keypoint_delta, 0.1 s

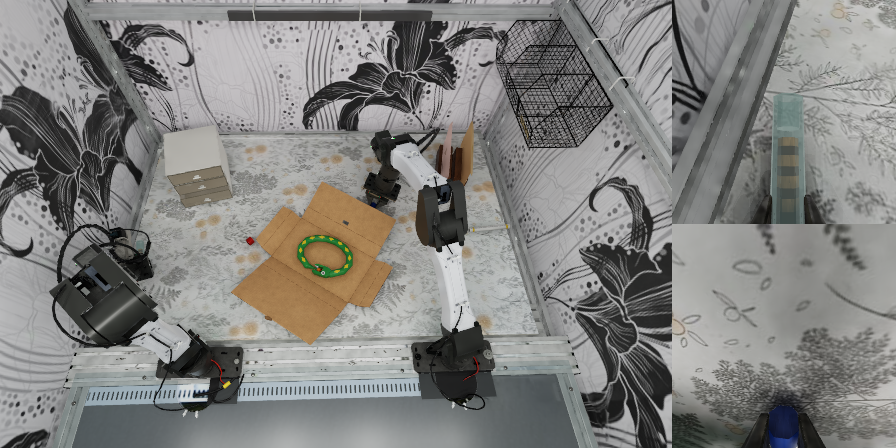R 132 919 604, -20 98 -9, 92 16 -37, 18. L -532 919 406, -20 74 64, 95 0 30, 18. Camera 936, 1 87 50, 100 -2 0

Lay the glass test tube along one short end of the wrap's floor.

R501500499516503492484497505 L500500500482500494517500506
